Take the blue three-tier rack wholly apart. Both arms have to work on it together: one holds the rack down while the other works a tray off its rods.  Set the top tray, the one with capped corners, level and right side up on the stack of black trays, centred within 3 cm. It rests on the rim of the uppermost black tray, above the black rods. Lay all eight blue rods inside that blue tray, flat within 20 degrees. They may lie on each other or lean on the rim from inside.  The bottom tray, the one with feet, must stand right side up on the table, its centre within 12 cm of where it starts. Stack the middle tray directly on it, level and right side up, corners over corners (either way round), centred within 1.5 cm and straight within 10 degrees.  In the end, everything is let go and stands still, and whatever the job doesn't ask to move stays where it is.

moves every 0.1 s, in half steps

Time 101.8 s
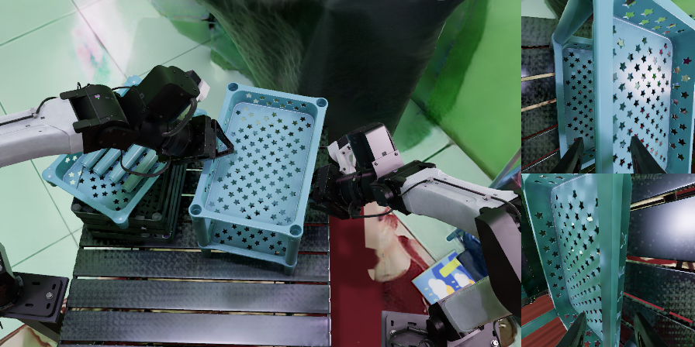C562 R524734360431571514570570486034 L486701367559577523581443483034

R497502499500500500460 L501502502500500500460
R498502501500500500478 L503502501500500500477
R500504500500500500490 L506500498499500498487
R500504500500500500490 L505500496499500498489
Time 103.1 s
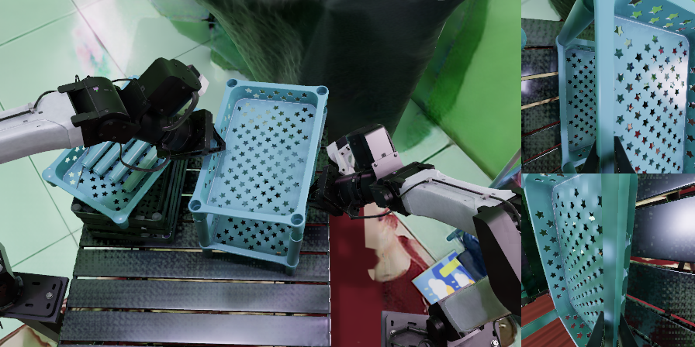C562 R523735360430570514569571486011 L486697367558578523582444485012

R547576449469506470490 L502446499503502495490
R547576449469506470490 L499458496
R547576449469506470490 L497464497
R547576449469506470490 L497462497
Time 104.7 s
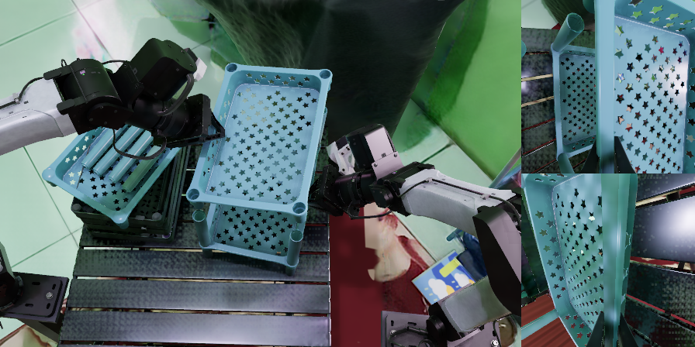C562 R523735360430570514569571486011 L486688367559577524581443484012

R547576449469506470490
R547576449469506470490 L500496500
R549576449469506470490 L500496500
R547576449469506470490 L500496500
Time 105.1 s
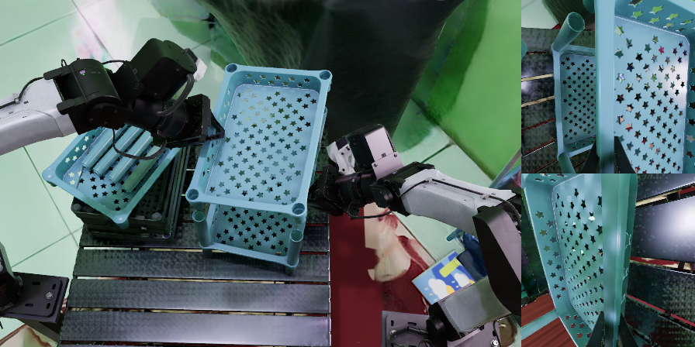C562 R523735360430570514569571486011 L485688367559578524581444484012

R547576449469506470490 L500496500
R547576449469506470490 L500496500
R547576449469506470490 L500496500
R549576449469506470490 L500496500
R549576449469506470490 L500496500
R547576449469506470490 L500496500
R547576449469506470490 L500496500
R549576449469506470490
R549576449469506470490
R547576449469506470490
R547576449469506470490
R547576449469506470490 L485496473
R547576449469506470490 L472498446501502502490
R547576449469506470490 L459500423
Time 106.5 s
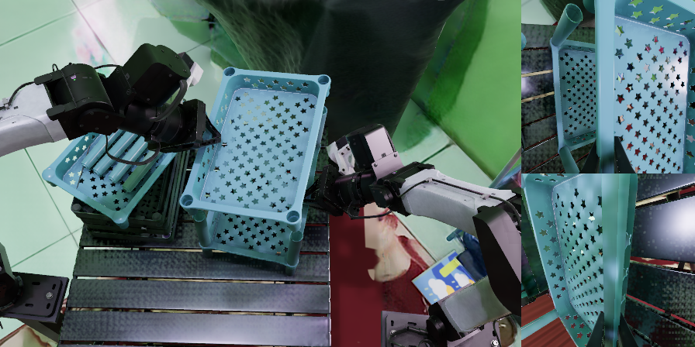C562 R523735360430570514569571486011 L484686362560576523580442481012

R549576449469506470490 L466506440
R549576449469506470490 L461518445498494507490
R547576449469506470490 L460530446497492511490
R547576449469506470490 L453536433498492513490
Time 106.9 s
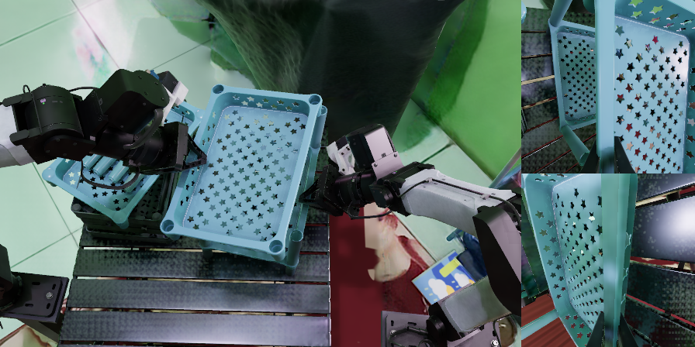C562 R523735360430570514569571486011 L479685351562576522579442479012

R547576449469506470490 L462528447497494511490
R547576449469506470490 L457522451499492509490
R547576449469506470490 L454524449499490511490
R549576449469506470490 L448532435498490513490
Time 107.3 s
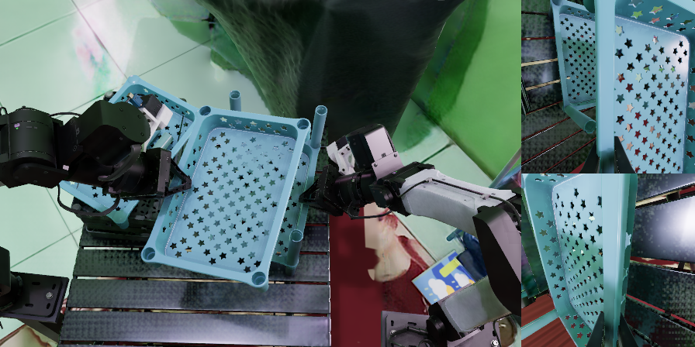C562 R523735360430570514569571486011 L474684342562576521578442479012

R549576449469506470490 L459528450498492513490
R547576449469506470490 L456528455500490513490
R547576449469506470490 L454532454500488515490
R549576449469506470490 L447534439500490515490
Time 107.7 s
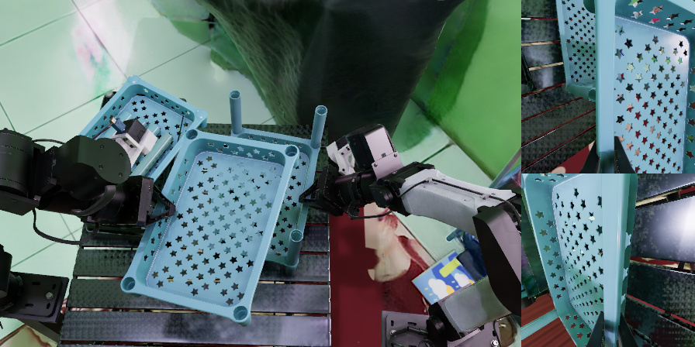C562 R523735360430570514569571486011 L468684329562577519579442477012

R547576449469506470490 L454530456500488515490
R547576449469506470490 L454528462502486514490
R549576449469506470490 L453532458504486513490
R549576449469506470490 L446532444505488515490
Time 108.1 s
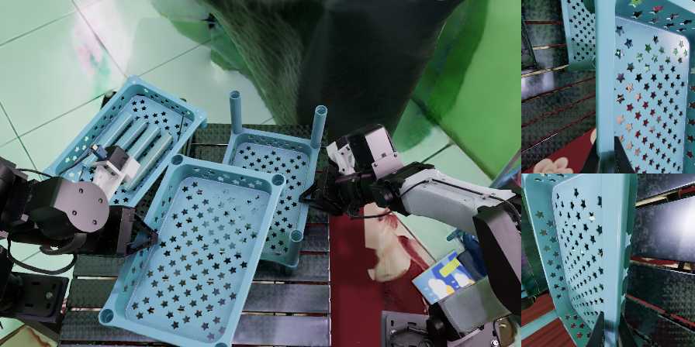C562 R523735360430570514569571486011 L463684317561577517579443477012

R547576449469506470490 L454530462504488513490
R547576449469506470490 L455534470506484513490
R547576449469506470490 L454542468508482512490
R547576449469506470490 L452544461508486512490
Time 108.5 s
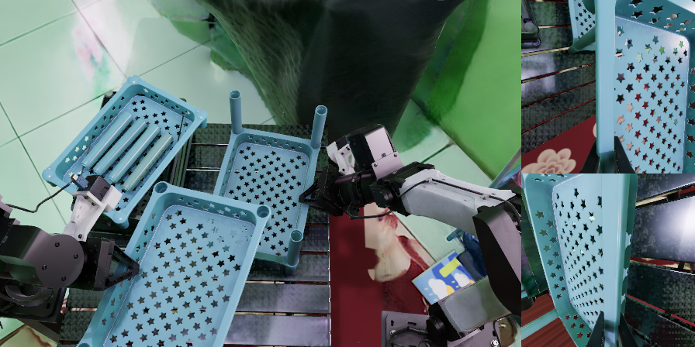C562 R523735360430570514569571486011 L457686306560579515580444476012

R547576449469506470490 L454562467509486514490
R547576449469506470490 L460576479510484512490
R549576449469506470490 L468576491512484511490
R547576449469506470490 L477582501511486507490
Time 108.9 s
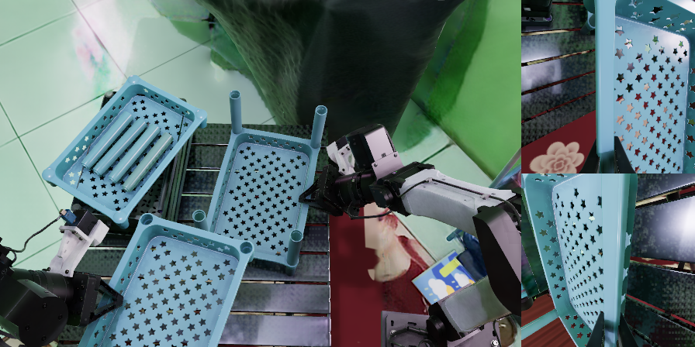C562 R523735360430570514569571486011 L451695299555582516582449476012

R547576449469506470490 L490584507509486503490
R549576449469506470490 L494596506509488503490
R549576449469506470490 L498568507509490501490
R547576449469506470490 L502568506506492500490
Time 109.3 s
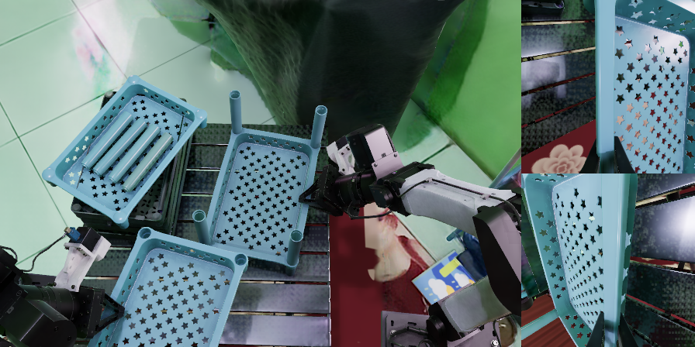C562 R523735360430570514569571486011 L450707298553583518584451478012

R547576449469506470490 L502576508508492499490
R547576449469506470490 L496598508509494503490
R549576449469506470490 L496578508509494503490
R547576449469506470490 L500576506509496501490
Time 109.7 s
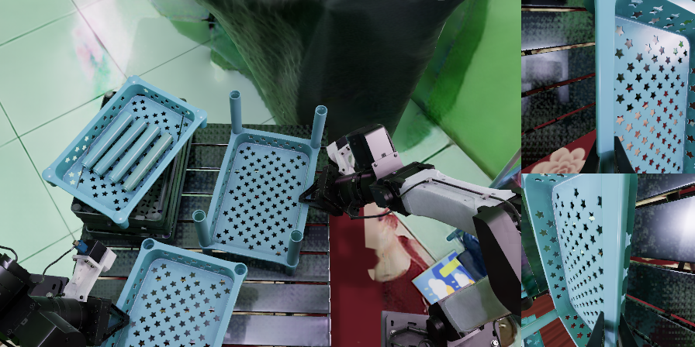C562 R523735360430570514569571486011 L450718297553583518584451478012

R549576449469506470490 L501582504509496501490
R549576449469506470490 L496600506509496503490
R549576449469506470490 L494578508510496505490
R549576449469506470490 L497566509509496503490
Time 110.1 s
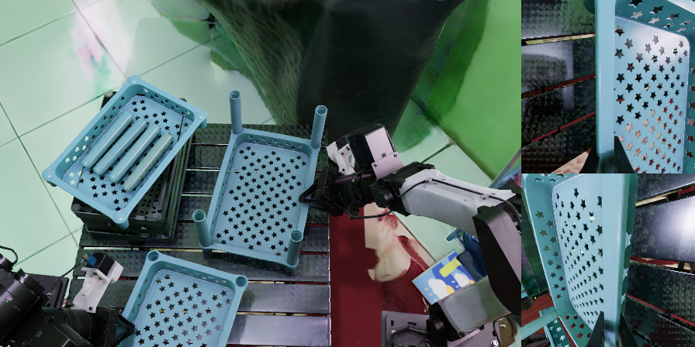C562 R523735360430570514569571486011 L449729296552584518585452478012

R547576449469506470490 L501558508509496501490
R547576449469506470490 L495558512509496503490
R547576449469506470490 L490558516511496507490
R549576449469506470490 L490550516510496505490
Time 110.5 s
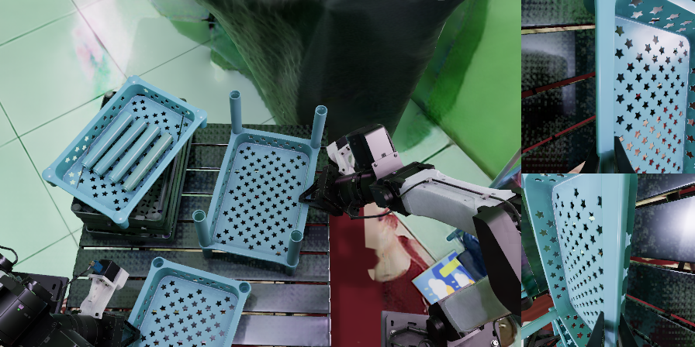C562 R523735360430570514569571486011 L451735295553583517584451478012

R549576449469506470490 L489550518510496505490
R547576449469506470490 L485544519511496507490
R549576449469506470490 L485540519511496507490
R549576449469506470490 L485538519511496507490
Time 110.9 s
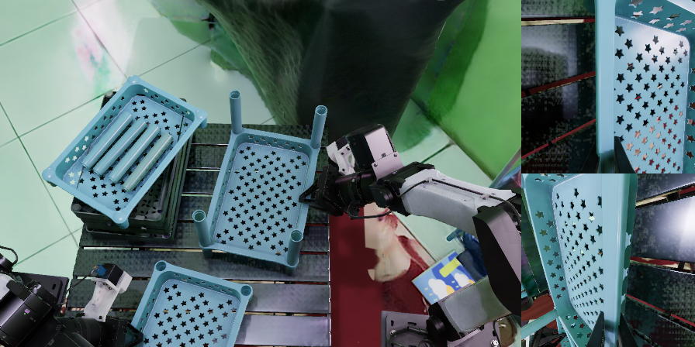C562 R523735360430570514569571486011 L451738295553583517584451478012

R549576449469506470490 L484542522511496509490
R549576449469506470490 L480546523512496511490
R547576449469506470490 L482546523512496511490
R549576449469506470490 L480540521512498511490
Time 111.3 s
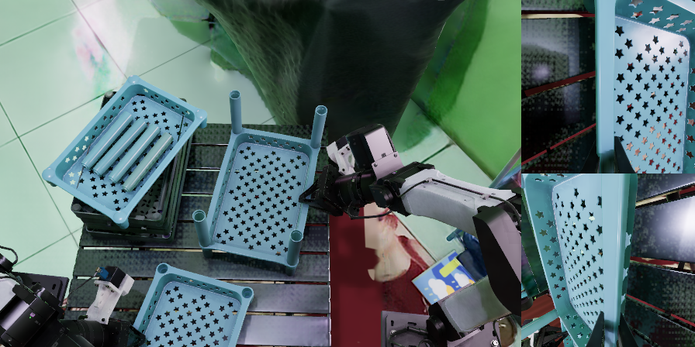C562 R523735360430570514569571486011 L452741295553583517584451478012

R549576449469506470490 L480534521511498509490
R547576449469506470490 L480528521511498509490
R549576449469506470490 L478528522511498509490
R549576449469506470490 L478528524512498511490
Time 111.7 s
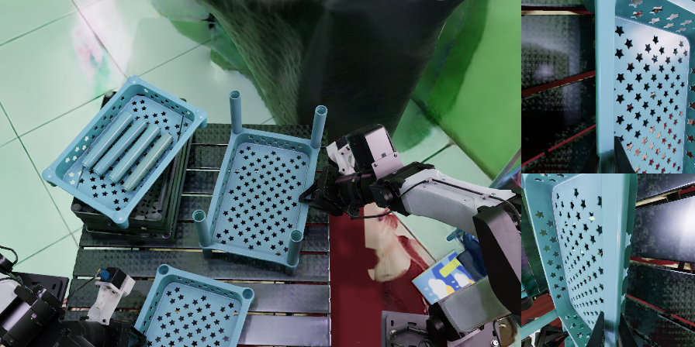C562 R523735360430570514569571486011 L452741295553583517584450478012

R547576449469506470490 L476528524512498511490
R547576449469506470490 L480524521511498509490
R549576449469506470490 L487514517508498506490
R549576449469506470490 L491506511506498504490
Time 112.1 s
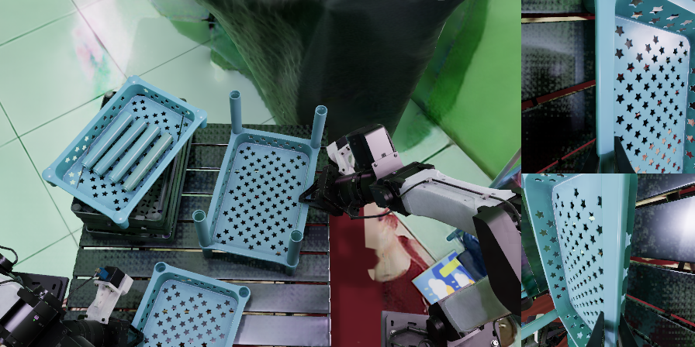C562 R523735360430570514569571486011 L450744296551584519585454477012

R547576449469506470490 L494504508505498503490
R547576449469506470490 L496504506
R549576449469506470490 L497502503
R549576449469506470490
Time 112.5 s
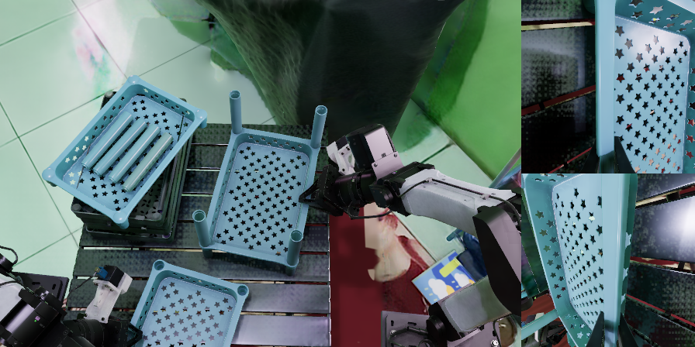C562 R523735360430570514569571486011 L449745298549584522586456476012

R547576449469506470490
R549576449469506470490
R547576449469506470490
R547576449469506470490
R547576449469506470490 L500498500498500501525
R549576449469506470490 L499496498498500501525
